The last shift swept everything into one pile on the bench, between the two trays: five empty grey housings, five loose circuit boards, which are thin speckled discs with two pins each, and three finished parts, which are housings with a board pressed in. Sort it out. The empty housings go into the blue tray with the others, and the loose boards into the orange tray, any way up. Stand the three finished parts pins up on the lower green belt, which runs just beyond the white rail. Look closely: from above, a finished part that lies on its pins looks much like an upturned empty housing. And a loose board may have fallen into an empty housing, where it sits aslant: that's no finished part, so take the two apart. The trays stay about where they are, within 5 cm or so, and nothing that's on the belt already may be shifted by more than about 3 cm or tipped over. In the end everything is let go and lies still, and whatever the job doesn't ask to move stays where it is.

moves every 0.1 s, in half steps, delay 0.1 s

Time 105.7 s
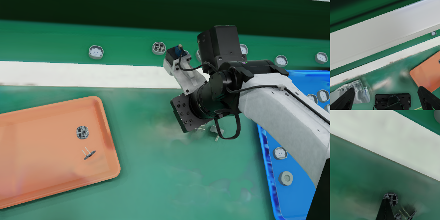C564 R556675317493599513587499550001 L427604322513588545596500473094

hold
hold
hold
hold
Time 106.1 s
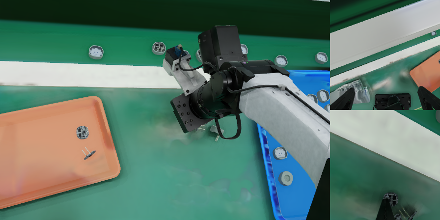C564 R556675317492599513587500550001 L427604322513588545596500473094

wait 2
R500486502
R500476504
R494464504
R490454507
R464452496504504500500
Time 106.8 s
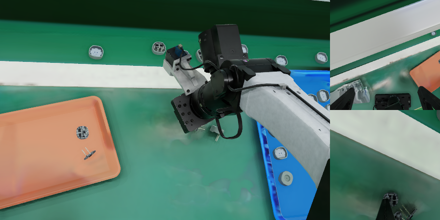C564 R556673317493599512587501550001 L427604322513588545596500473094

R441452484504508500500
R402452464504512500500
R381452455504518498500
R367452452504520496500
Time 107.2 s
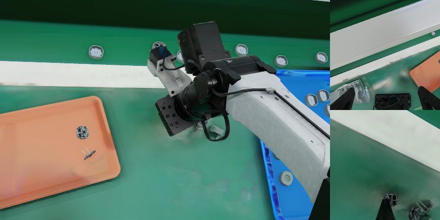C564 R542670311492599510586502551001 L427604322513588545596500473094

R361450453506520496500
R361452457506518498500
R365460456506516498500
R378474466504512498500
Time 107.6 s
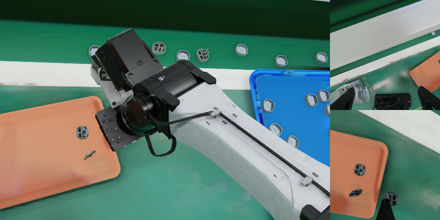C564 R516662302490599512586503551001 L427604322513588545596500473094

R388486473504510498500
R413508491508508500500
R432526504510506503500
R465548510510506501500
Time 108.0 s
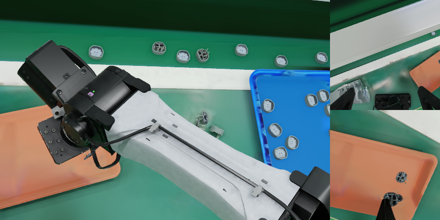C564 R500663296489599511585503552001 L427604322513588545596500473094

R483560513510506499500
R500556506506504496500
R510546499501504492500
R504524502504502494500
